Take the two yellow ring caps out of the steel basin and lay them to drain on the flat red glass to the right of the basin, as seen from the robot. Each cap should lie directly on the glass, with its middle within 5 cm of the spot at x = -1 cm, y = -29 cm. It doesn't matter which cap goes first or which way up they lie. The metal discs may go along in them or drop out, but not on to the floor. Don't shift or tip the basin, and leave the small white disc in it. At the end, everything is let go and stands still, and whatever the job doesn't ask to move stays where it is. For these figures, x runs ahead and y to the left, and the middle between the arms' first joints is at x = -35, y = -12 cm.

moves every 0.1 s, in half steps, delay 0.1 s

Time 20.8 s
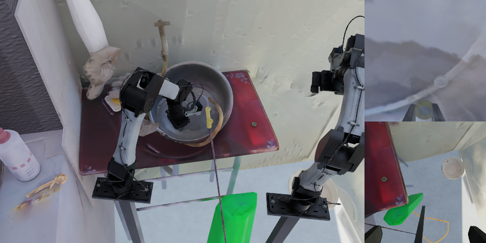C551 R617695445502589546600502491093 L497779471512599508552500415019

L608346568522480483490
L622342565523472481490
L626346558520466482490
L632368529517462482490
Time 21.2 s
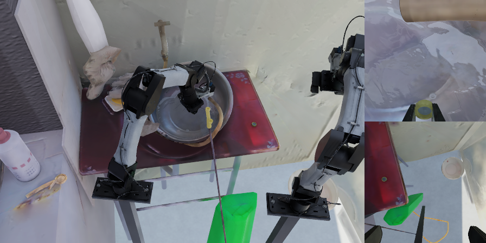C551 R617695445502589546600502491093 L512760479519597516558502419019

L632392503515460486490
L630424460512460488490
L628440436512458488490
L623470421511460490490
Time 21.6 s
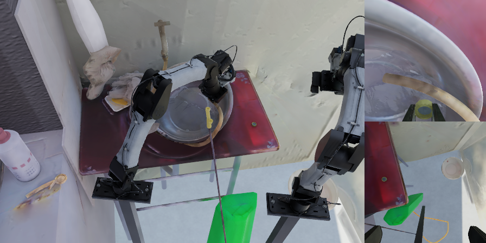C551 R617695445502589546600502491093 L538744474525594525569501428019

L623490421510464492490
L613522441510470494490
L607542461509476496490
L589554483509480496490
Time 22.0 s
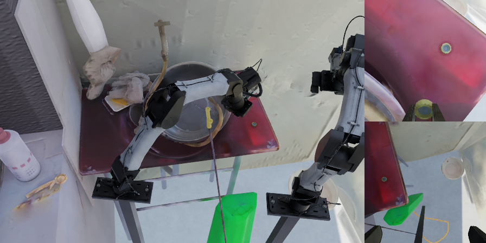C551 R617695445502589546600502491093 L555748460524593527574501433019

L578556493509484496490
L557548501510486494490
L545540506510488494490
L529528506510490494490
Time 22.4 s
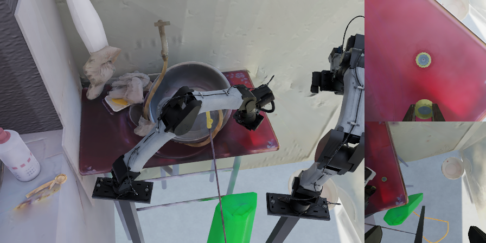C551 R617695445502589546600502491093 L566763457522593528578501437018

L520524505509492496490
L511518504508494498490
L500522500507494504490
L497526498506496506490
